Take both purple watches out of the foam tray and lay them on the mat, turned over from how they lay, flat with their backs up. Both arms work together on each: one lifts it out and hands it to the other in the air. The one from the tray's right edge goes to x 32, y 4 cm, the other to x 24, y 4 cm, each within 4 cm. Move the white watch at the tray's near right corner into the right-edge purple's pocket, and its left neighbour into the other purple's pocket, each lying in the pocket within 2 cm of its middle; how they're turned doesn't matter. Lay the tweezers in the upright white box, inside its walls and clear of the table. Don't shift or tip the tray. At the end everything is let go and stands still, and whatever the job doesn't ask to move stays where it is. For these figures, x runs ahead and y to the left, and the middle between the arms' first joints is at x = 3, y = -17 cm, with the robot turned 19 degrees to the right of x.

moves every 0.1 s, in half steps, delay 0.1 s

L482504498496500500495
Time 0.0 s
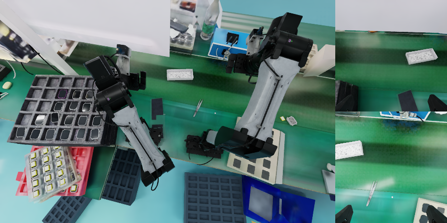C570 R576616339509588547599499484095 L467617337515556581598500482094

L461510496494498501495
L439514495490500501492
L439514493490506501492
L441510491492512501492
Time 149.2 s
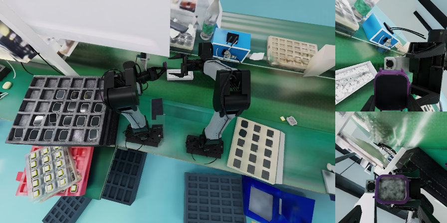C570 R504650370405526515504560420073 L498655370588509547536424446041

R478530515495506494500
R477530513495504494500
R483528510498506496500
R483528512498506496500
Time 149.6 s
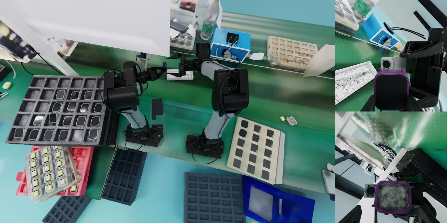C570 R501651370405526515503560420073 L498655370588509547536424446041

R483526512498506496500
R485522512498504496500
R489522509497504494500
R493522509497504494500
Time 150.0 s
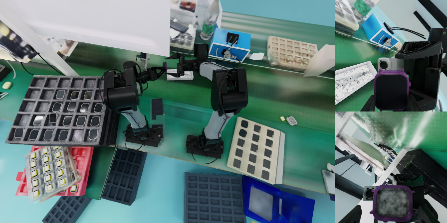C570 R500652371405526516503560420073 L498655370588509547536424446041

R495522509497504494500
R495522509497504494495
R495522509498504496495
R495518507498504496492
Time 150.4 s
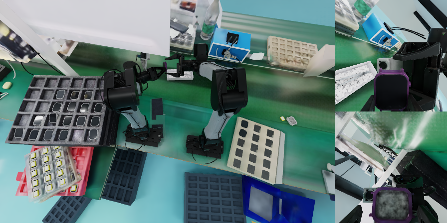C570 R499653371405527516503559419070 L498655370588509547536424446041

R496510504500502498492
R500504502500502498492
R502502500500500500492
R500502500500500500492
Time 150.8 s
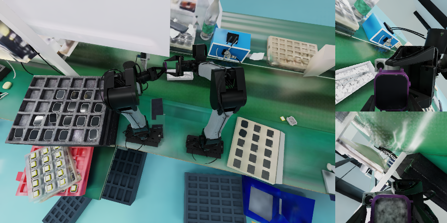C570 R499655372406528517503559419058 L498655370588509547536424446041

R500500500500500500492
R502500500500500500492
R502500500500500500495
R502500500500500500495
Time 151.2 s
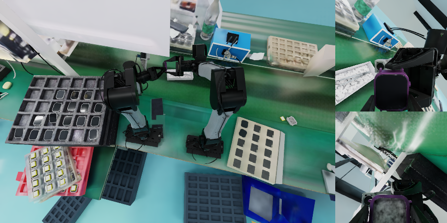C570 R499655372406528517503559419055 L498655370588509547536424446041

R500500500500500500506
R500500500
R500500500
hold
L502500498498500500517
L500500498498500500517
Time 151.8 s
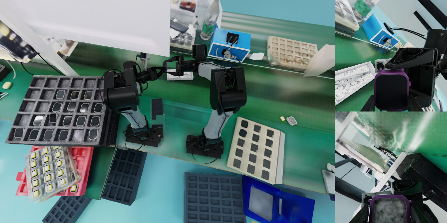C570 R499655372406528517503559419055 L498655370588509547536424446044

L500500498498500500511
hold
hold
L500496500
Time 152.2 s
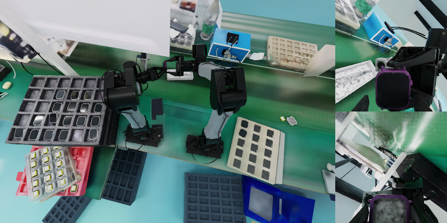C570 R499655372406528517503559419055 L498656370588509547536423447057

L500494500
L500494500
L498494498
L498498498
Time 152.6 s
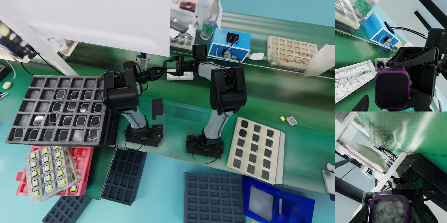C570 R499655372406528517503559419055 L498655370588509547536423447057

L481498490
L465498480
R498502496504498500500 L444494464496500504500
R495504494508494499500 L434494451491502509500
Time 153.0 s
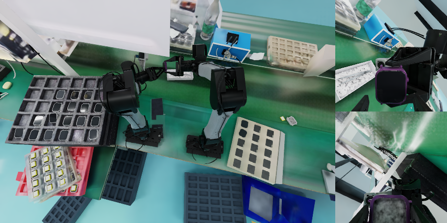C570 R499655372406528517503559419055 L494654369587510548538424447057

R493504495508494499500 L446496452487506510500
R485504492516488496500 L451502441479506512500
R478504486522484495500 L447514426467506514500
R474504483527480493500 L437510411464504516500
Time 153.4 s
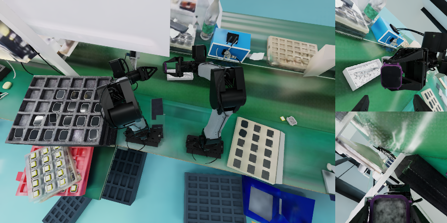C570 R498656371406529516505562421055 L484651366585517550546429447057

R472504485531478492500 L428500402462502520500
R472502485533478492500 L421496392459502525500
R471500489535476492500 L420488382457504527500
R466498488541472491500 L430484383459506529500
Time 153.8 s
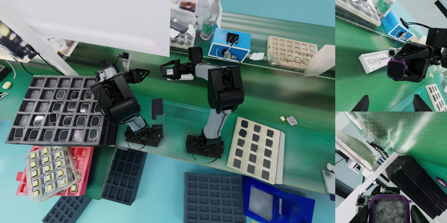C570 R494659368406531510515570430055 L473651361580530552556431454057

R462500486547470491500 L445484388463510526500
R461504480549468490500 L464488399466510522500
R461506478551468488500 L476494412470510518500
R462506482551468488500 L473494425476506523500
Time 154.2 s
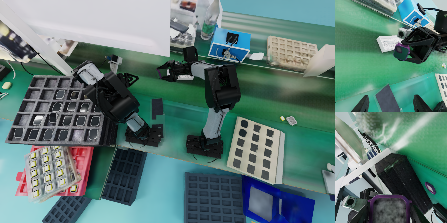C570 R489661365406534503528581449055 L460649349571551549569438463057

R462506482553466488500 L464488432485502530500
R462508482553466488500 L463488438488500536500
R464510482553466488500 L461488440490498535500
R463510480553466488500 L463494442486496532500
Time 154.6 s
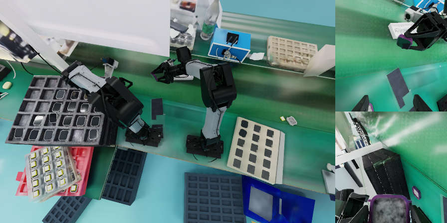C570 R483664362408539496539588474055 L452647340559565548581453465057

R464510482553466488500 L463498442481494528500
R462510482553466488500 L465500442479494525500
R462510482553468488500 L465500442479492525500
R464510484551468488500 L467500441476492521500
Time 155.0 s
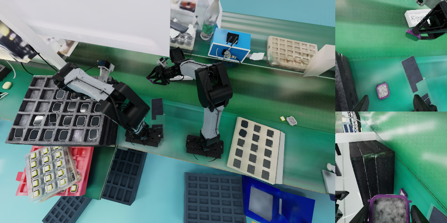C570 R477667358412546492546589503055 L444646333542578546590469470057

R464508484551468488500 L469502441476490517500
R464508488553466488500 L469502441476490515500
R462508486553466488500 L469504441476490515500
R464508488549468488500 L462502434470490516500
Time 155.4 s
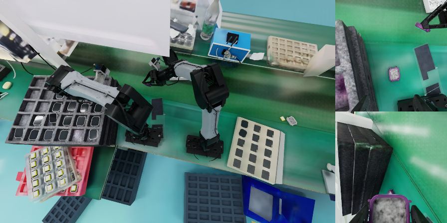C570 R471669355416554489549582531055 L436646326528587541595480478057

R469508490545472489500 L455500427468488516500
R475504495537476490500 L457500428467488514500
R475504495537478492500 L459504424467488508511
R473502495537476492500 L459508422464490504511
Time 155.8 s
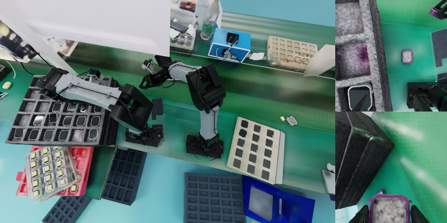C570 R467672352421560489547571553055 L428645317514594532599490486059

R473502493535478492500 L459508424466490502506
R471500495535478492500 L463508420468492500500
R471500497536478494500 L468506415470492499500
R472500499536478494500 L470504411471494497500
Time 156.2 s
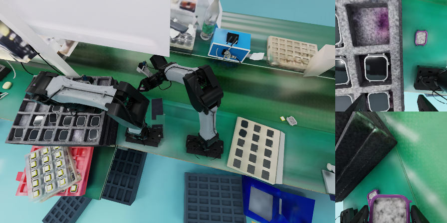C570 R463674349425566490543560568055 L420646306506598518600496493067

R470500497536478494500 L473506408473496495500
R468498500538478494500 L475506408475498493500
R466496502540478495500 L477506406477498491500
R462496500544474495500 L480512416480500486500
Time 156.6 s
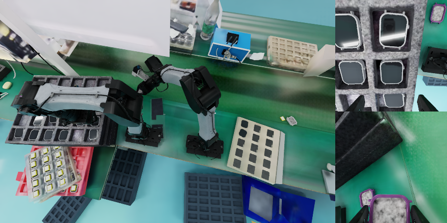C570 R460677347429570492538547580055 L413646292502600507600498498067

R460498499547470492500 L483516425484502482500
R455502497551468492500 L496526452490504479500
R453502495553468492500 L505532473494502481500
R456504499551470492500 L511528489498502486500
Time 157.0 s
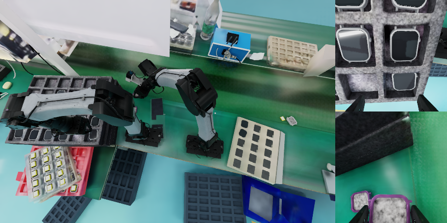C570 R455679344434575496526528592055 L409648282506600500600494498067

R460506501549472492500 L513526494499500488500
R471502507538480496500 L515524494498498486500
R479504510528486497500 L516518496498498486500
R485508514520492500500 L516516496501498488500
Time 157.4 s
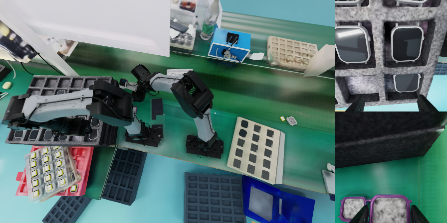C570 R450681341437578502514509599055 L408649281506600499600494497067

R487512512516494500500 L516516496500498486500
R487512506512494501500 L518516498500496486500
R488510499510494501500 L516514498501496488500
R492512499506496499500 L516508498501498490500
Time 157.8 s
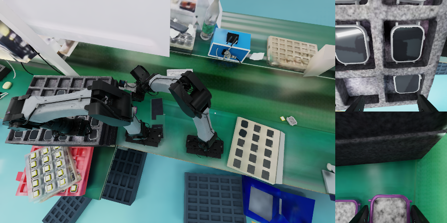C570 R448683343438578506511502599055 L408651281508600499600492497067

R494514499 L512502499499498494500
R494516499 L508500499
R496512498 L506500501
R496506498
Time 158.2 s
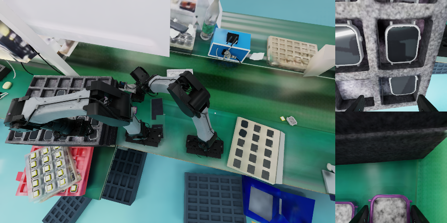C570 R448685343438578506511501599055 L410651281511599499599489497067

R494500499
R494498499
R496498498
R496500498
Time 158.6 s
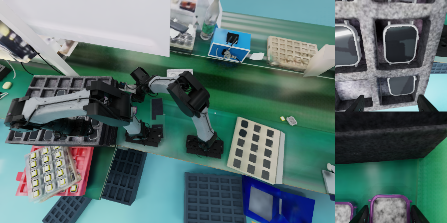C570 R448686343438578506511500599055 L410651281512599499599488498067

R496500498
hold
hold
hold
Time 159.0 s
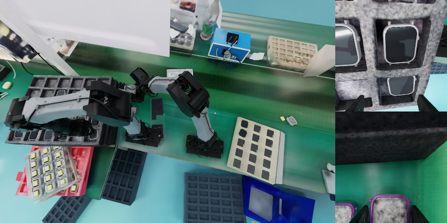C570 R448686342438578506510500600055 L410651281512599499599488498067

hold
R500512500 L500506504
R498526500 L505512509
R500532500 L503518508
R502530500 L495518507
R500516500 L488516503501500508500
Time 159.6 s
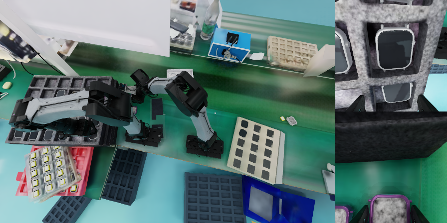C570 R448690342438578506510500600055 L412654281515599499599485499067

L486516502501500508500
R498498502502500502515 L486510502501500508500
R500498500500500502515 L488502501501500508500
R502500498500500500509 L488498503501500508500
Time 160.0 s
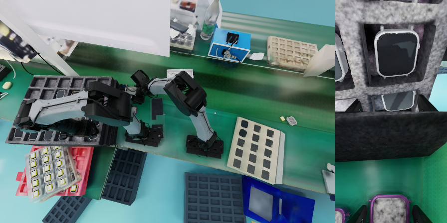C570 R447691343438578507510500600064 L413657281515599499599485499067

R502502498 L488500503501500508500
L488500501501500508500
L488498503501500508500
L488500503501500508500
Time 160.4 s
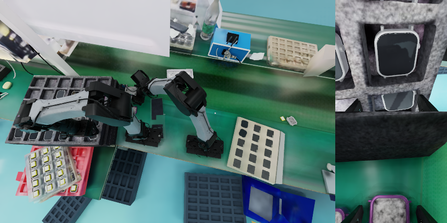C570 R447691343437578507510499600068 L413657281515599499599485499067

L488500501501500506500
L494500503
L502500502
R506490499
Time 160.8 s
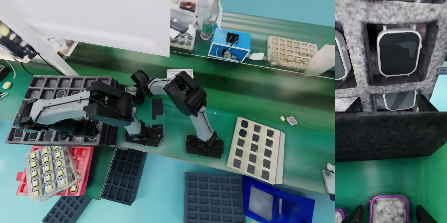C570 R447691343437578507510499600068 L412657281513599499599487499068

R510480499
R522458501 L502506502
R533432504498500502500 L502512502
R551414504493506507500 L502512502
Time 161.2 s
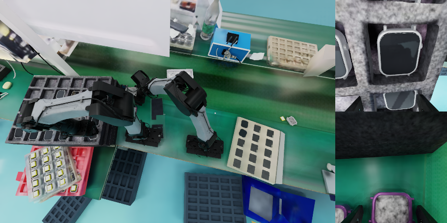C570 R449691342439579505509501600068 L412656281511599499599489499068

R565406505487510510500 L502512502
R555430502487510508500 L502512502
R560450493477512509500 L502512502
R569462486469516510500 L502510502
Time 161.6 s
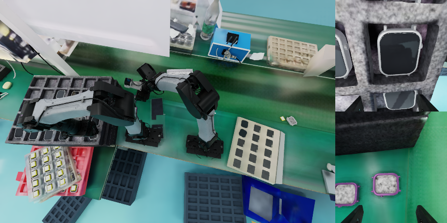C570 R456680344437578507514502599068 L412656281510599499599490499068

R570466480467516510500 L502512502
R575454485465520514500 L502510502502502496495
R575446487466520516500 L502510502502502496495
R569450484468518516500 L500510502502502496492
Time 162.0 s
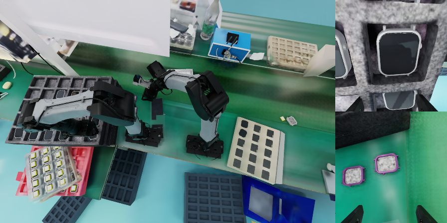C570 R469678343436577501523518596068 L412656281511599499599489499065

R570450482466520516500 L498510502502502498492
R572452478462520517500 L496510502502502498492
R568456476464518516500 L500508502502500496494
R572454478464518516500 L502508502502500496495
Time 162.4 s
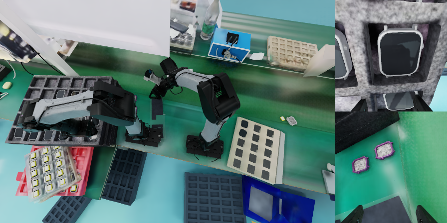C570 R480674343433574499532531590068 L412657281510600498600490499057

R574454475462518517500 L502506502
R567456474464516516500 L504506502
R571454474464518516500 L504506502
R573454469464516516500 L504506502
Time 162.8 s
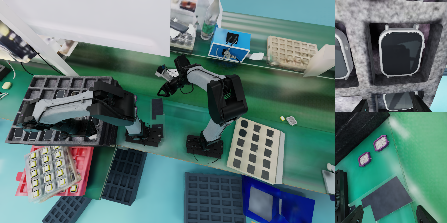C570 R494670343428570496542548577068 L412657281510600498600490499055

R563454471468514516500 L504506504
R555456471472512515500 L504506504502500496505
R543454475476510515500 L504504502502500496505
R526454481483506514500 L506502501
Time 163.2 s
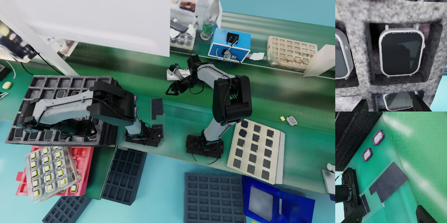C570 R504669342426567493547559565068 L412657281509600498600491499056

R509458487491502513500 L508502503501500494500
R499460492497500512500 L508478503501500494500
R496464496501500510500 L508460503501500494500
R496466498501500510500 L508450503
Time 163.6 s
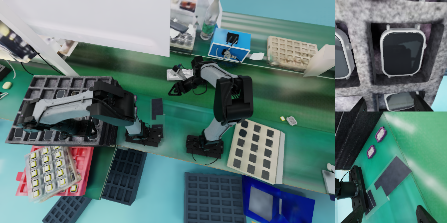C570 R508667340424564490547565560068 L411657281509600498600491499059

R496466500501500510500 L513458492500496500500
R496470500503500508500 L520474484500494504500
R498478500 L526484477501492508500
R500490500 L525486475501490512500
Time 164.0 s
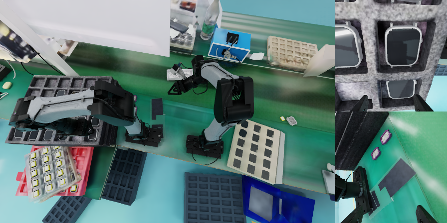C570 R507664339422562490545566560068 L411652280507600499600493500059

L518488480501494512500
L509496489501498508495
L504504496500500504495
L504504498500502502492
